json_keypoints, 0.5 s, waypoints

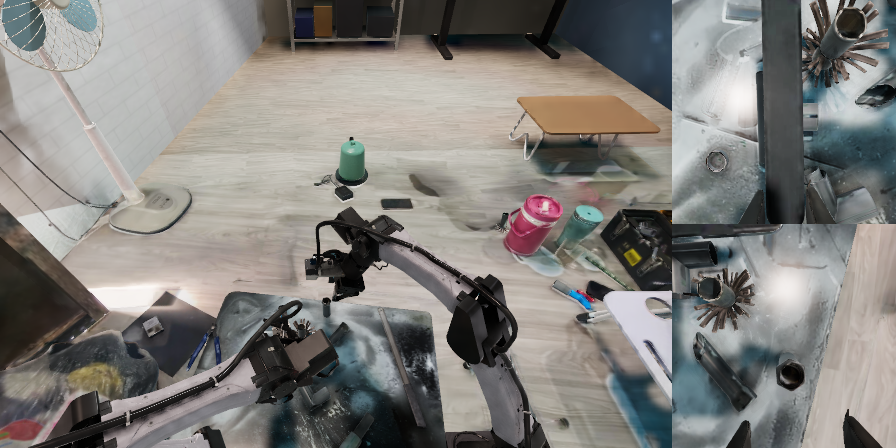R 352 49 131, -3 45 -89, 99 12 2, 49. L 168 158 104, 40 8 -91, 17 -98 -1, 21. Camera -84 55 848, 68 -2 -73, -3 -100 0
{"right": {"points": [356.2, -5.3, 237.7, 318.1, 45.1, 130.0, 386.6, 53.2, 131.7]}, "left": {"points": [119.9, 148.0, 213.2, 171.4, 138.0, 103.4, 164.4, 178.1, 104.0]}}

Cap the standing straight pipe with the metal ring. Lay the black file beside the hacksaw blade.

{"right": {"points": [330.9, -114.0, 240.8, 299.6, -47.5, 139.7, 369.1, -52.4, 139.0]}, "left": {"points": [101.6, 52.4, 231.7, 153.5, 52.1, 123.1, 149.5, 71.7, 122.9]}}
